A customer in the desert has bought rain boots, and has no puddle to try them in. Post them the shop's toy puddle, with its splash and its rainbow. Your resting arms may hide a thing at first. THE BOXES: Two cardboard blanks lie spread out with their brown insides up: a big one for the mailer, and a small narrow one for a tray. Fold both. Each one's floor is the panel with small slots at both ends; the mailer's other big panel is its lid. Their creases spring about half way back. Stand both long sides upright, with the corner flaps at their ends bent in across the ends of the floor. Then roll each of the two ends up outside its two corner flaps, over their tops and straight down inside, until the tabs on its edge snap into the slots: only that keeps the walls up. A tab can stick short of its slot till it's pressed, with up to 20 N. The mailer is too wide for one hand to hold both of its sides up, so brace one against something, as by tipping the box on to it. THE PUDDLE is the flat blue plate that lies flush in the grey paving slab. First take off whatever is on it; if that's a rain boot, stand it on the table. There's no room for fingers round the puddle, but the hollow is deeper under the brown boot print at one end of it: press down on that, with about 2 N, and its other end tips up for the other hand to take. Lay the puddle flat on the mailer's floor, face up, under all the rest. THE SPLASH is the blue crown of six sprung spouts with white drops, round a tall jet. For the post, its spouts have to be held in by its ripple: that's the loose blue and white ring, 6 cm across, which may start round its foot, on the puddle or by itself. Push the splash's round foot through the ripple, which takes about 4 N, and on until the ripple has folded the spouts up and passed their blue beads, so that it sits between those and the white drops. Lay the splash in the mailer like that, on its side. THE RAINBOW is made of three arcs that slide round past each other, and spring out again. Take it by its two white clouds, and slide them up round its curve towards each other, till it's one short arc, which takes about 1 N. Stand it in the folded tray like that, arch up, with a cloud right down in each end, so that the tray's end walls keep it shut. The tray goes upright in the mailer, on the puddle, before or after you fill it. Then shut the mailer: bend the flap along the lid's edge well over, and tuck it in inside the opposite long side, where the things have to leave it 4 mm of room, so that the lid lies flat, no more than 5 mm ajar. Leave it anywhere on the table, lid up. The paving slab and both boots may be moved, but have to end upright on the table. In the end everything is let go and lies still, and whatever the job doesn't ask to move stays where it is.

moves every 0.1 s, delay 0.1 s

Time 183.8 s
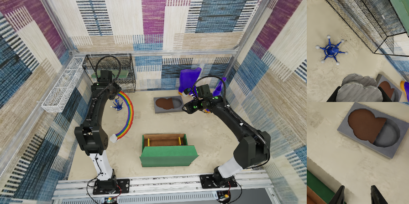C551 R548667380457580542582515555036 L442657404501576565564450558047

R474496506498494505500 L560448535533501482490
R473496506498494505506 L561456538534502481490
R474497505498494505506 L562462541534502481490
R475499504497494505506 L564462543535502480490
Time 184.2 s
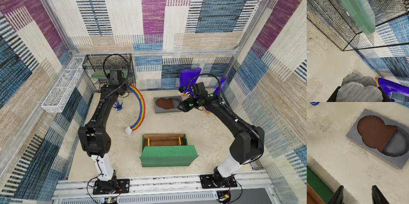C551 R539665383451578538577519561041 L462648413514556582557428539047

R475499504497494505500 L566462543536502479490
R475499504497494505500 L544482534528501484490
R475499502497494505500 L519503524520499489490
R475499502496494505500 L497517515514499494490
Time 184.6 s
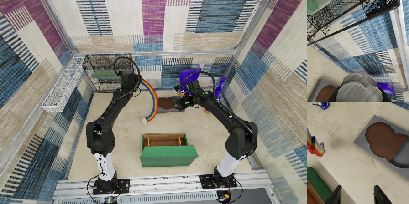C551 R531665385445576534572523565044 L479646421524534591549415519047

R475499502496494505500 L486518512513499497490
R475499503496494505506 L484519510513500499490
R475500502496494505506 L487521508513502500490
R475500502496494505500 L492523504513503501490
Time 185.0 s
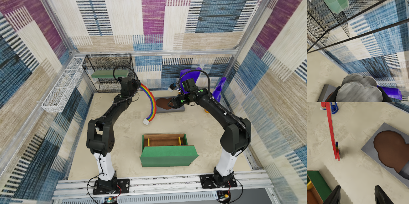C551 R524664387440574531568526569048 L472656422521531593548414518047

R475500502496494505500 L494524502512504501490
R475500502496494505500 L496526500512504502490
R475500502496494504500 L497527498511504502490
R475500502496494504500 L497531496511504503490
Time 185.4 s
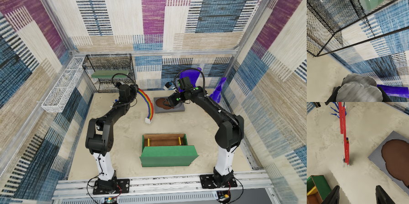C551 R516662390435571526561530573049 L468668420522527594551415513047

R475501502496493504500 L499532494510503503490
R476501502495493504500 L502531491510503503490
R476502501495493504500 L504530490510503502490
R473520502495495503500 L507528488510503502490
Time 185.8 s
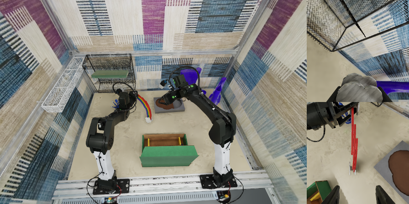C551 R509661392431569522556533576049 L467679417523527594554416511047

R470538502496497502500 L509528487510503502490
R467550504496498501500 L510524487509502501490
R465554507497499500500 L511519488509502501490
R468547510 L508513490509501500490
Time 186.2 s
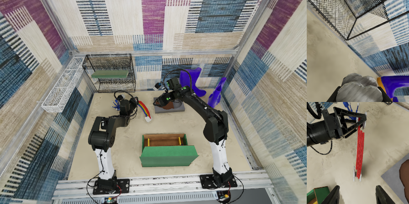C551 R499670393429568517552536578049 L467690412524526593555417509047

R472538511 L504511493509501500490
R482527512 L501506496507500500490
R490518513502503501500 L501504497506500501490
R496508511502503501500 L501505497504500501490
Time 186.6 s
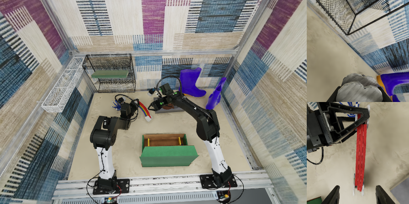C551 R491684394429569514551538577049 L468693411526521594554416504047

R498504509502502501500 L501506497503500501490
R500505506 L501506497503500501490
R501507504 L501506497503500501490
R501507504 L501506497503500501490
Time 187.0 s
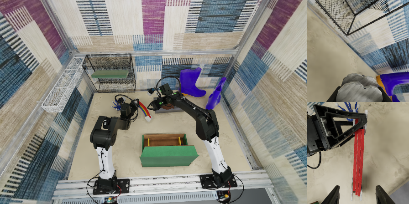C551 R490683395428567516551537578049 L468692411526521594554416504047

R501507504 L501507497503500501490
R501508503 L501506497503500501490
R502508503 L500507498
R502508503 L500508498
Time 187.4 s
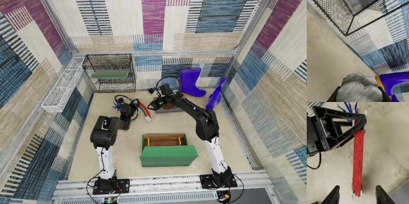C551 R490683395428567516551537578049 L469692411526519595554416503047

R501508503 L501508498
R502508503 L500508498
R502508503 L500508498
R502508503 L500508498
R493516504498502498500 L503518493
R485524506497503496500 L505528489
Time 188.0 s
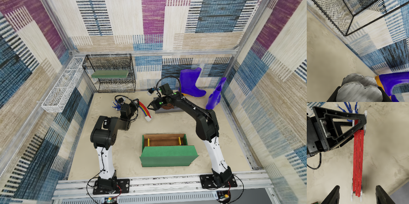C551 R490683396428567516551537578049 L469692411526518595554416501047

R479529505497503496496 L507534486499500501490
R477529501497503495500 L509542484496500502490
R481524500497502496500 L508543485493500503490
R484517504498502497500 L508543487491501505490
